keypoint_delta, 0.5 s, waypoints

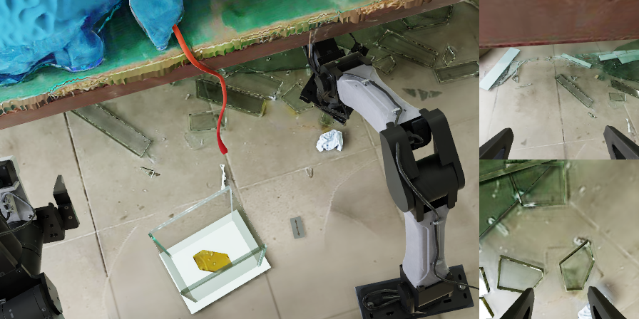R 181 1272 449, 5 98 16, 84 4 -53, 55. L -316 963 202, -15 57 81, 98 -1 20, 92. Camera 1321, 0 97 25, 100 0 0

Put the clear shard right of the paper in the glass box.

R505504495505504497512497490 L500500500
